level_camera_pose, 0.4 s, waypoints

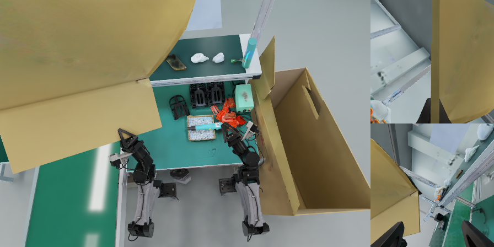R 127 1010 352, -54 -24 81, 22 89 41, 77. L -309 892 293, -49 -67 56, 68 -70 -24, 6. Camera 1437, -5 94 34, 100 5 0
R532752338446476581522589541077 L423723323451433556568430476006

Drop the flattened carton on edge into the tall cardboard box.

R531744336462451579505584554076 L438717333464432564560431461000
